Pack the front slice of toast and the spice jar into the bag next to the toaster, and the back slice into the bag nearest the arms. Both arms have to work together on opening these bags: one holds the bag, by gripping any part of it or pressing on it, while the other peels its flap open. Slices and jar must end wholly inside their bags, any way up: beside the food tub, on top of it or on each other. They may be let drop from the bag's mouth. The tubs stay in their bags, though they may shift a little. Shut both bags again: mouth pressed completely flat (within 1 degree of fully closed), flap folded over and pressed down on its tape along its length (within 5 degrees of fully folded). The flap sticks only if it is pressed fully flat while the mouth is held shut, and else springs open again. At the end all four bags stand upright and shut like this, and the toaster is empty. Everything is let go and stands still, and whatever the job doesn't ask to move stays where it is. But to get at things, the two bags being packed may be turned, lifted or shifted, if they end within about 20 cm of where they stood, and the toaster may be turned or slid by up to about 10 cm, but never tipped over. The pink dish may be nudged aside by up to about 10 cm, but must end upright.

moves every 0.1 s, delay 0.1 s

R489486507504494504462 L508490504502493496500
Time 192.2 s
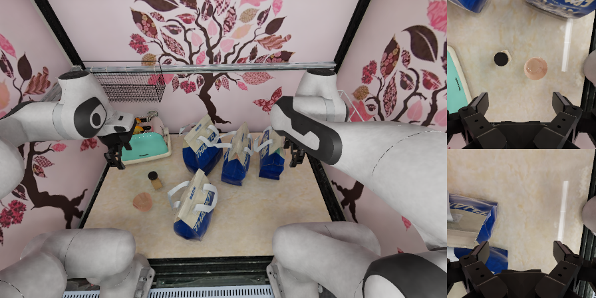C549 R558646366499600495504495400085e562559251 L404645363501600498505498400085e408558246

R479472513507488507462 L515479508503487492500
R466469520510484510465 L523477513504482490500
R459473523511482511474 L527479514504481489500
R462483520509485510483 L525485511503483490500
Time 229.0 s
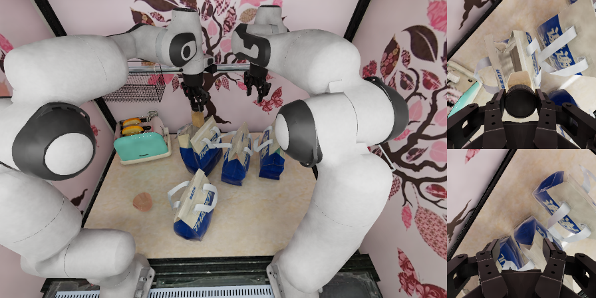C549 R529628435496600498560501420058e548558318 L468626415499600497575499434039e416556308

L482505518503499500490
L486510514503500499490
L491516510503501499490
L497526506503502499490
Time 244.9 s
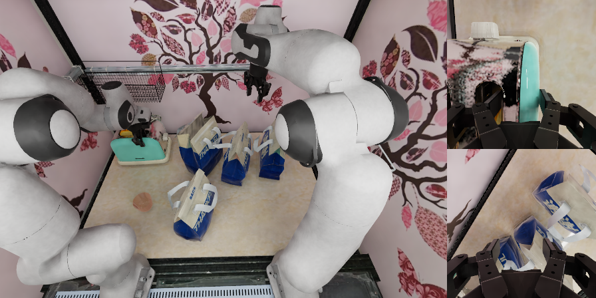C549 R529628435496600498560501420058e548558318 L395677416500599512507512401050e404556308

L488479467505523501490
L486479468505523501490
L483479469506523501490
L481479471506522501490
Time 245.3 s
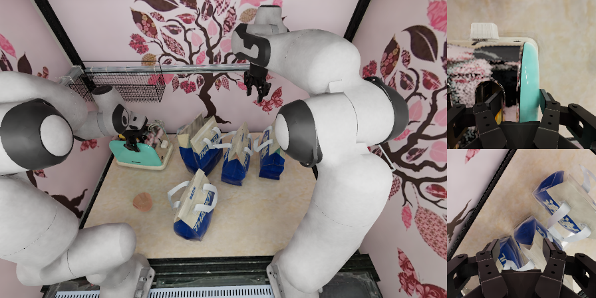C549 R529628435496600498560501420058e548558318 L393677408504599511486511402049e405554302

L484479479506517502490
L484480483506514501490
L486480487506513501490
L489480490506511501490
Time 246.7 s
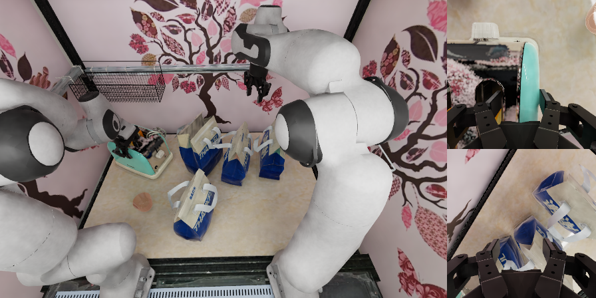C549 R529628435496600498560501420058e548558318 L388677398507599510465512407049e405552295

L494498500505502501490
L494498500505502501490
L494498500505502501490
L494498500505502501490
L494498500505502501490
L494498501505502501490
L499499501504503502514
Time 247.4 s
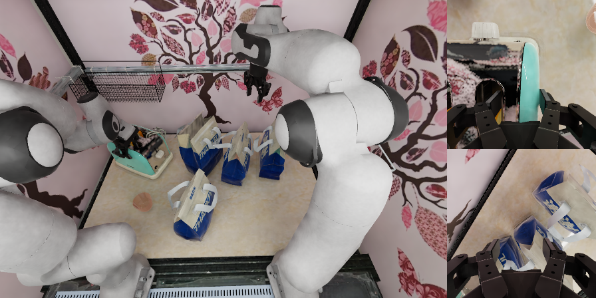C549 R529628435496600498560501420058e548558318 L388677398507599512465514407049e405552294

L504500502503503502509
L504494503503503502509
L504489499
L503477497
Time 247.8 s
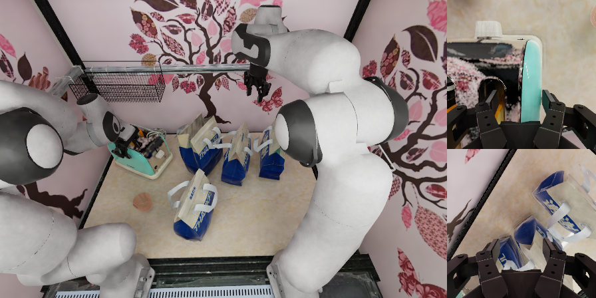C549 R529628435496600498560501420058e548558318 L388676399506599515463516408058e406552293

L503466497
L497458505496502502500
L490454514492502503500
L484462519490502504500
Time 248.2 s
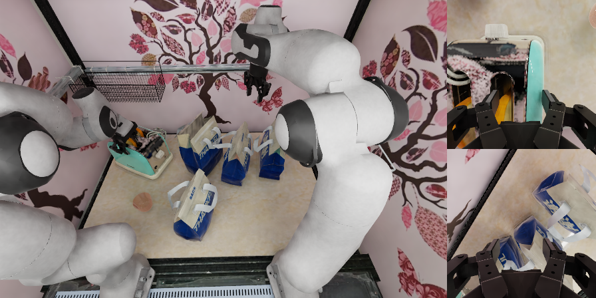C549 R529628435496600498560501420058e548558318 L388666401506599516461517410058e406551290

L481473521489501504500
L481485518489500504500
L483495516490499504500
L486499514491498504500
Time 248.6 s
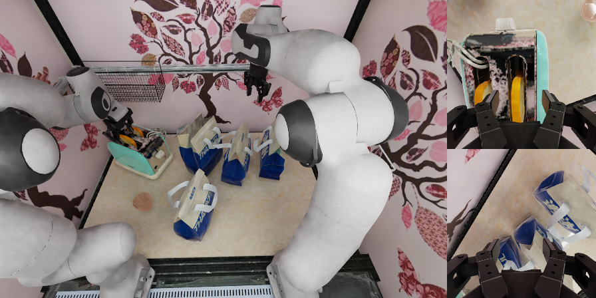C549 R529628435496600498560501420058e548558318 L384658407504599510457511410058e406552292

L488500511491498503500
L489499509492498503500
L489498507493498503500
L489497506493498503500
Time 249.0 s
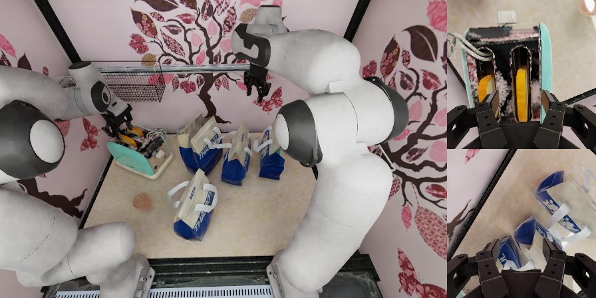C549 R529628435496600498560501420058e548558318 L382657410503600507456507410058e404552297

L489497506493497503500
L490498504493497503500
L491499502494497503500
L493500500495497503500
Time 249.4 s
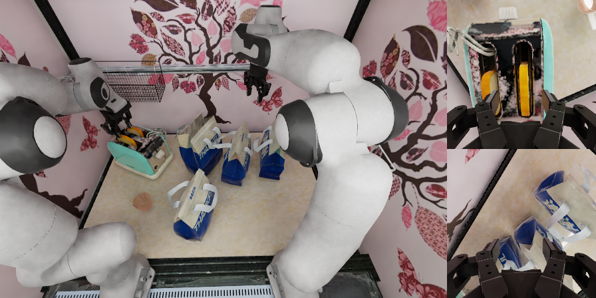C549 R529628435496600498560501420058e548558318 L381656412503600505456505410058e404553299

L494501499495497503500
L494501498495497503500
L494501497495497503500
L494501497495497503500
L495501497495497503500
L495501497495497503500
L495501498495497503500
L495501498496497502500
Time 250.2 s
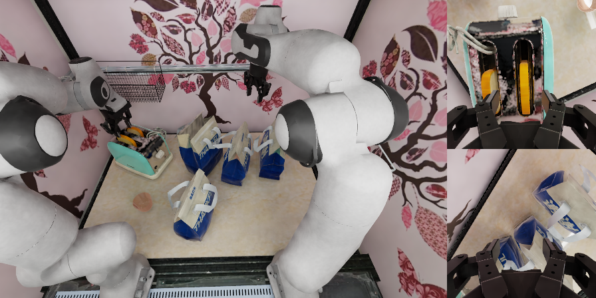C549 R529628435496600498560501420058e548558318 L381656412502600504456505410058e403553300

L495501498496497502500
L495501498496497502500
L495501498496497502500
L495501498496497502500
L496500498496497502500
L497500499497498502500
hold
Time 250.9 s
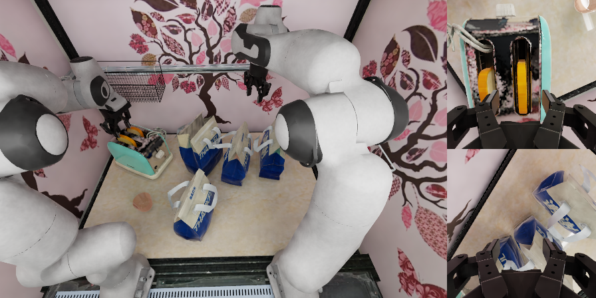C549 R529628435496600498560501420058e548558318 L379656412501600501458501409058e403553300

hold
hold
hold
hold
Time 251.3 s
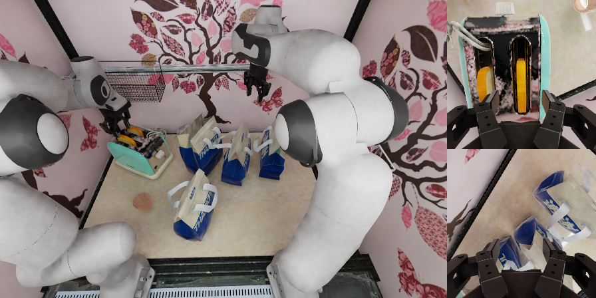C549 R529628435496600498560501420058e548558318 L379656412500600501458501409058e403553301

hold
L499506501500500500482
L496513502500499500482
L495518503500499500485
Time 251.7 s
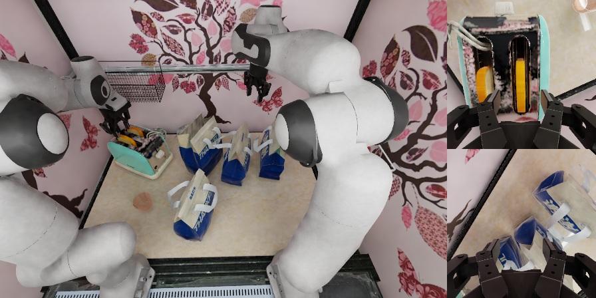C549 R529628435496600498560501420058e548558318 L379657412500600500458500409050e403554301

L493521504501498500495
L494516504
L494515504
L496513503
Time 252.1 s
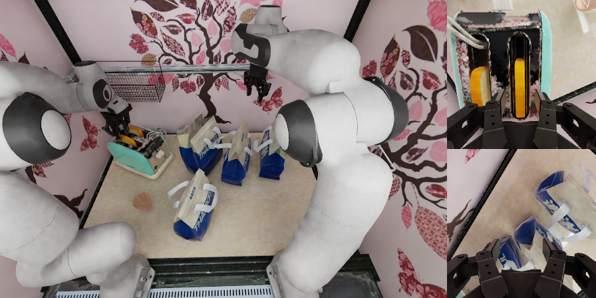C549 R529628435496600498560501420058e548558318 L378662412500600498460499408040e402554304

L496512502
L497509501
L497509500502498501500
L497510500502498501500
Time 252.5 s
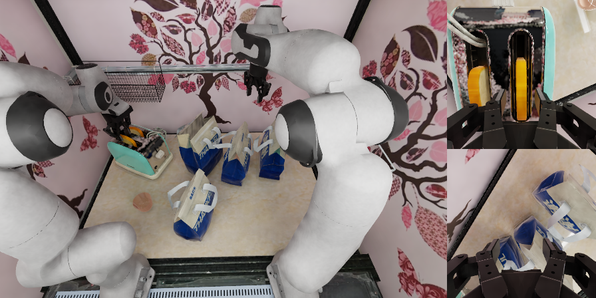C549 R529628435496600498560501420058e548558318 L378664413501600498460498408040e401555306

L497512500503498501500
L498511500
L498509499
L498506499
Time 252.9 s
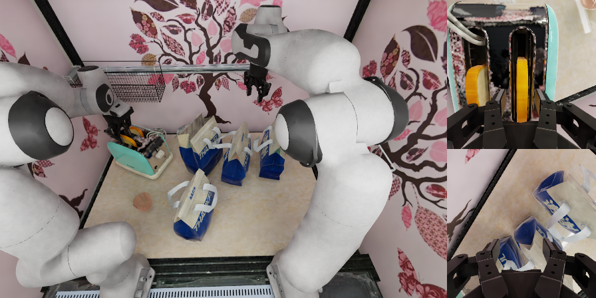C549 R529628435496600498560501420058e548558318 L378667413500600498462499408040e401555307

L498504499
L498503499
L498503499
L498503499
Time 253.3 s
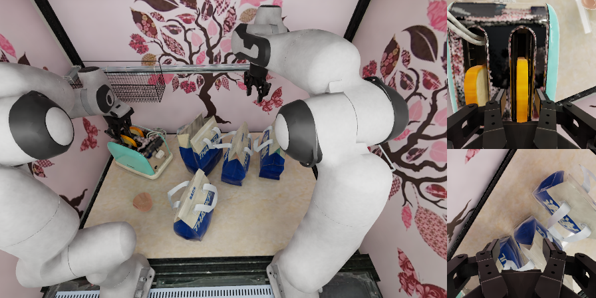C549 R529628435496600498560501420058e548558318 L377667413500600499462499408040e401555307

L498502498
L499500497
L500499497
L500497498
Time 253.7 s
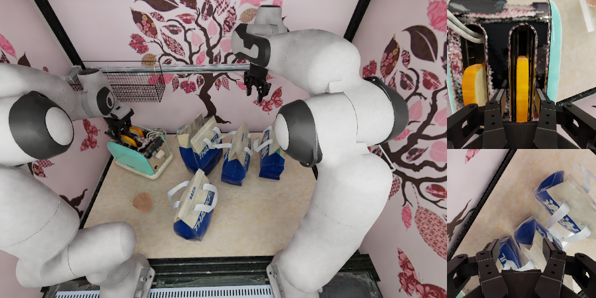C549 R529628435496600498560501420058e548558318 L377668413500600500462500408040e401555307

L501496498
L501496498
L501496498
L501496498
L501496498
L501497498
L501497498
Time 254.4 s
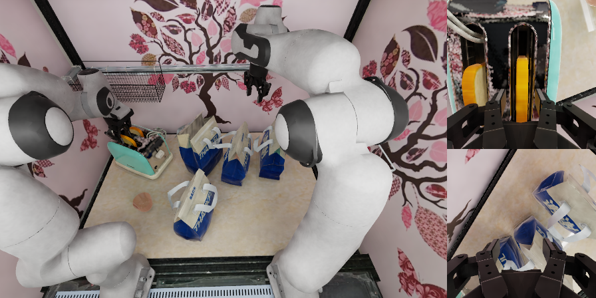C549 R529628435496600498560501420058e548558318 L377668413500600501462501407040e401555307

L501499498
hold
L500500499499500499460
L500500500499500499460
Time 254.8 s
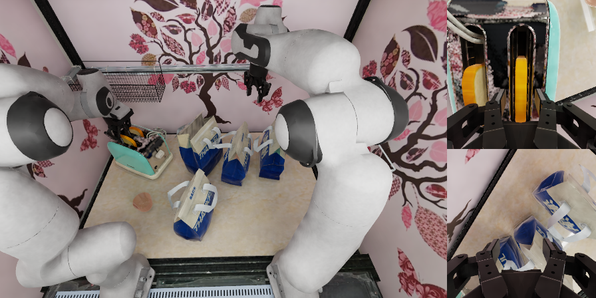C549 R529628435496600498560501420058e548558318 L377668413500600501462501407036e401555306

L500500500499500500464
L501500500499501499473
L501500500499501499482
L501500500499501499487
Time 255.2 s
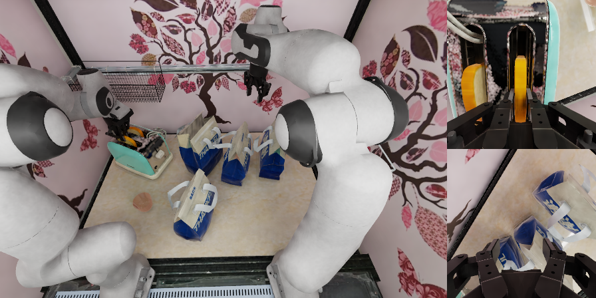C549 R529628435496600498560501420058e548558318 L377668413499600501462501407013e401555306

L501500500499501499487
L501500500499501499487
hold
hold
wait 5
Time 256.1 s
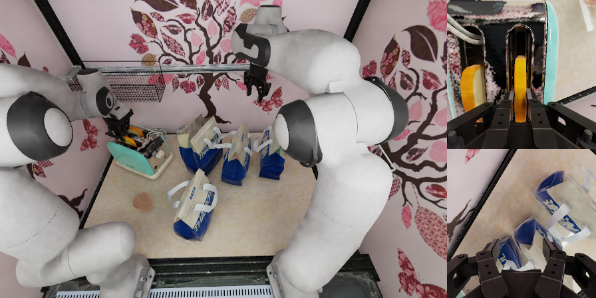C549 R529628435496600498560501420058e548558318 L377667412500600500461500408013e401555306

hold
L500491501
L500482501
L500465502
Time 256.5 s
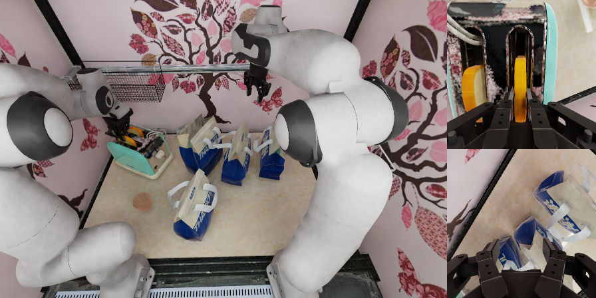C549 R529628435496600498560501420058e548558318 L377667412500600500461500408013e401555306

L500451501
L500439500
L500433499
L506434499502496501490
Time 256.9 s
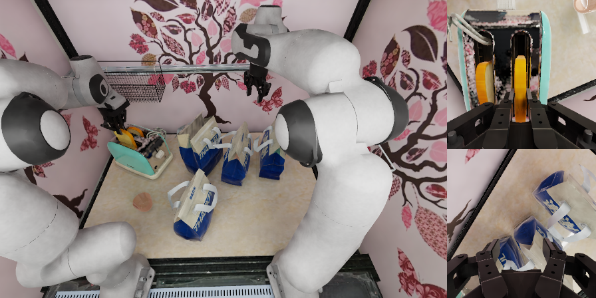C549 R529628435496600498560501420058e548558318 L377652413501600499461499408013e403554302

L511437499502492501490
L525444500501484501490
L537450501501478501490
L546454502501473501490
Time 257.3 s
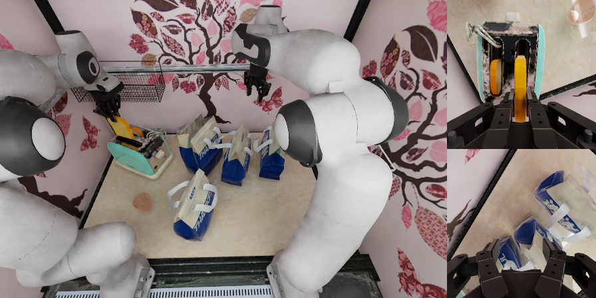C549 R529628435496600498560501420058e548558318 L382633413501600500470500404013e405552296

L549457502501471501490
L547463502500471501490
L544468502500472501490
L535476502501477501490
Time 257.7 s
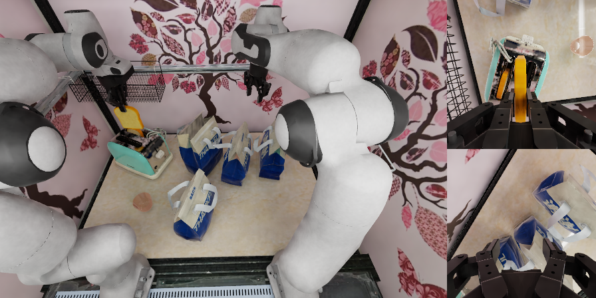C549 R529628435496600498560501420058e548558318 L397621413501600500495500400013e407552294

L535482502501477501490
L538485502501476501490
L535488501500478501490
L539490502501478501490
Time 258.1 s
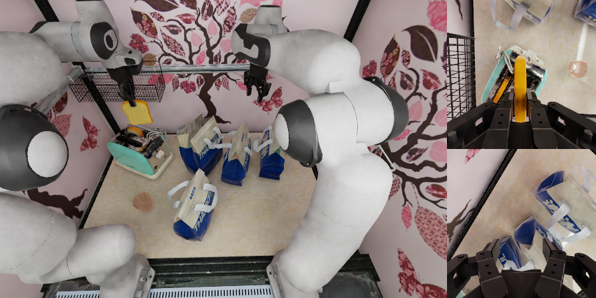C549 R529628435496600498560501420058e548558318 L406617414500600500513500401013e408552294

L542493503501477501490
L539495503501479501490
L542497503500478501490
L544499504500478501490
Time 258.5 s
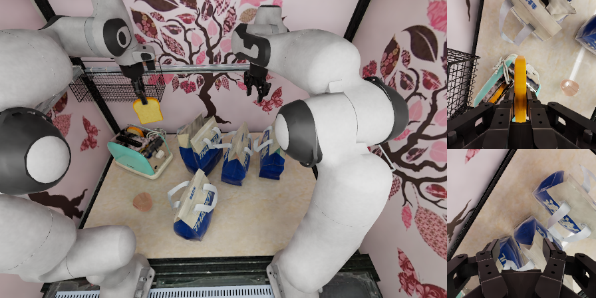C549 R529628435496600498560501420058e548558318 L420615413500600500533500406013e410552294

L541500506500479500490
L543501507500478500490
L544501507500477500490
L541501507500478501490
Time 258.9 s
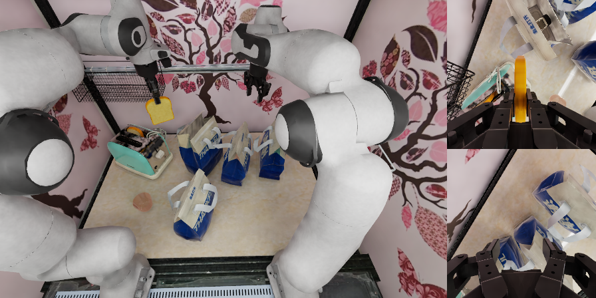C549 R529628435496600498560501420058e548558318 L432614414500600500550500414013e412552296

L544501507501478501490
L546500507501477501490
L542500507501478501490
L543500508501478502490
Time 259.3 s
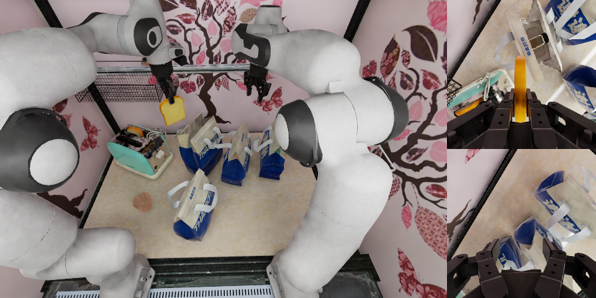C549 R529628435496600498560501420058e548558318 L444615414501600499564499423013e413553298

L541500509500478502490
L538500509501479502490
L526501509501484503490
L522501509501486503490
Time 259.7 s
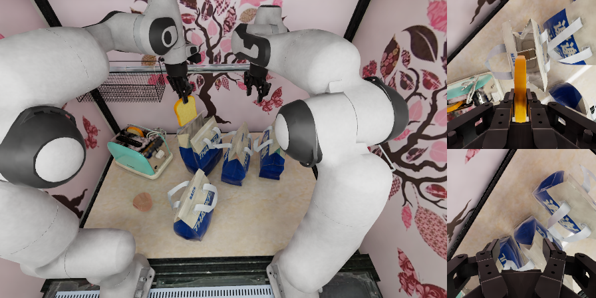C549 R529628435496600498560501420058e548558318 L458615414502600499578498437013e415554302

L518500509501487503490
L518500509501488503490
L517500508502489503490
L515500508502491503490
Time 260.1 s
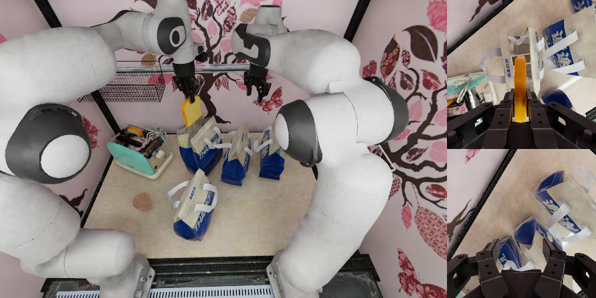C549 R529628435496600498560501420058e548558318 L464615415502600498583498445013e415555305

L513500507502491503490
L511500507502492503490
L510500507502492503490
L510500507501492503490
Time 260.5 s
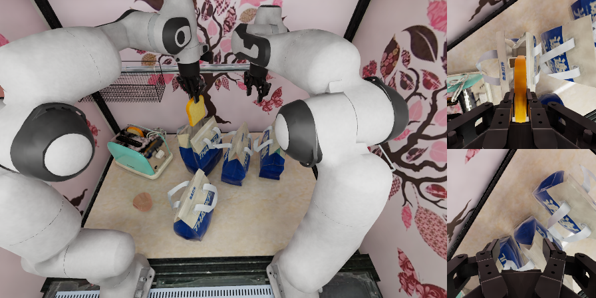C549 R529628435496600498560501420058e548558318 L467615415502600499586498448013e416556307

L508500506501493502490
L506500507502495502490
L504500507502496502490
L502500506502496503490
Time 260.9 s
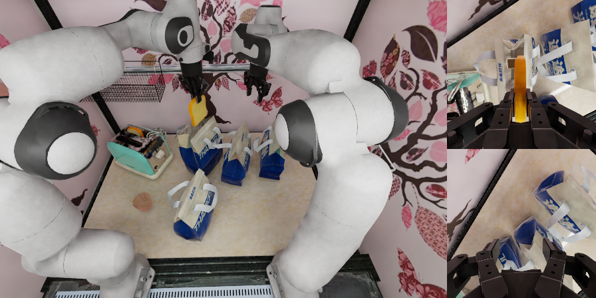C549 R529628435496600498560501420058e548558318 L469615415502600498587498451013e417556308

L502500506502496503490
L502500505502496503490
L502500505502497502490
L502500505502497502490
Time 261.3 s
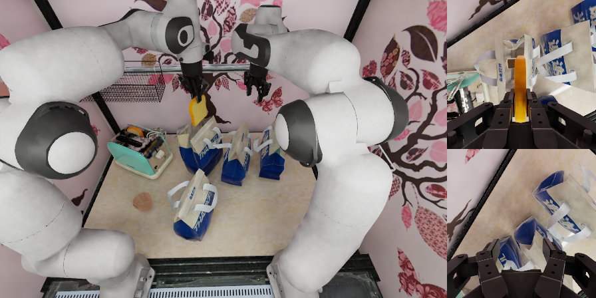C549 R529628435496600498560501420058e548558318 L469615415502600498587498452013e417556308

L502500505502497502490
L502500505502497502490
L502500505502497502490
L502500505502497502490
L502500505502497502490
L502500505502498502490
L501500504
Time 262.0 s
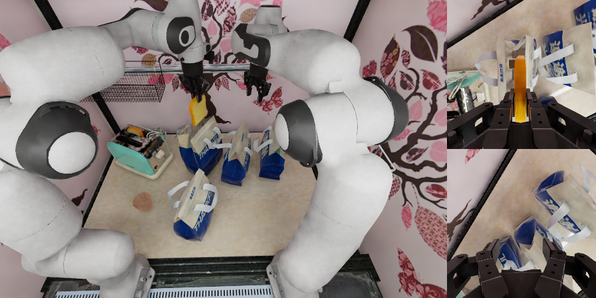C549 R529628435496600498560501420058e548558318 L469615416500600499588500453013e417556308

L500500503
L500500502
L500500502
hold
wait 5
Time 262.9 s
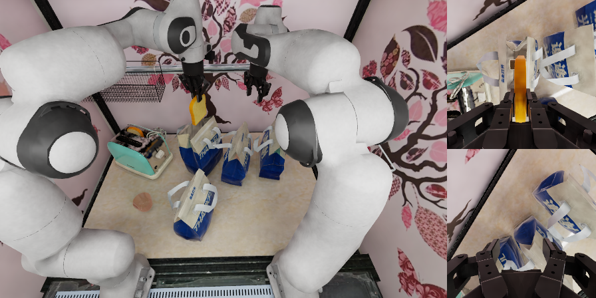C549 R529628435496600498560501420058e548558318 L469614416499600500589501454013e417556309

hold
L497510503500501500490
L493519506500502499490
L490525507
L487528507500503500490
L485528505500503500490
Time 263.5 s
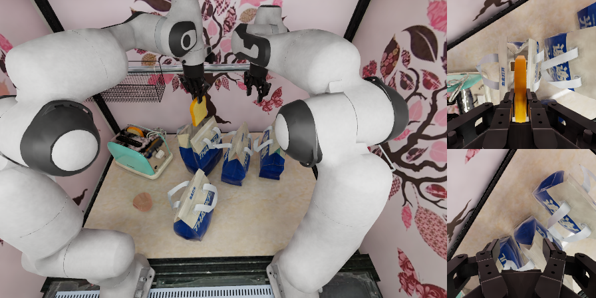C549 R529628435496600498560501420058e548558318 L468619418499600499589500454013e417557310

L485526503500503500490
L488528500500503499490
L491530498500503498490
L494535496497503492490
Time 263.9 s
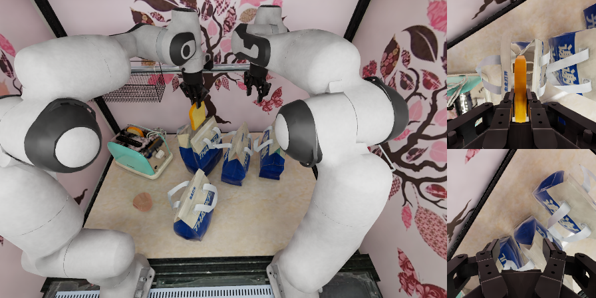C549 R529628435496600498560501420058e548558318 L467627420499600499589500454013e416557312

L496536495494503488490
L497534495493502485490
L495524496495502488490
L496520496496502489490
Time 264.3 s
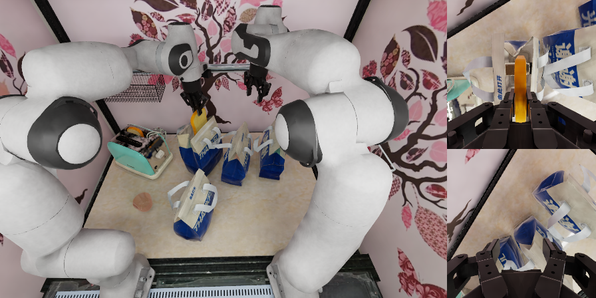C549 R529628435496600498560501420058e548558318 L467637419509599493588489454013e415558313

L498516495496502490490
L500514495497502490490
L499514496497502491490
L498513496498502491490
